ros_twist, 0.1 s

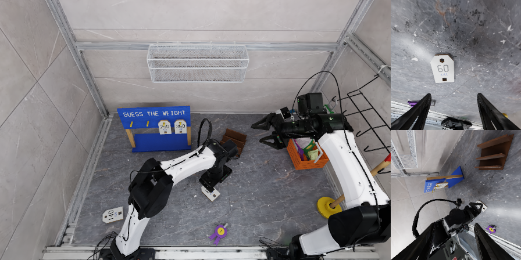R 347 -170 314, 37 71 -61, -29 -53 -80, 64. L 268 -31 78, 1 -11 -99, 67 -73 9, 77. Camera -121 65 891, 64 -1 -77, -1 -100 1

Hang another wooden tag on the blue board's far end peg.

right_twist: {linear: {x: 0.000, y: 0.000, z: 0.000}, angular: {x: 0.00, y: 0.00, z: 0.00}}
right_gripper: {position: 0.065}
left_twist: {linear: {x: 0.004, y: 0.000, z: 0.002}, angular: {x: -0.02, y: -0.02, z: 0.00}}
left_gripper: {position: 0.078}
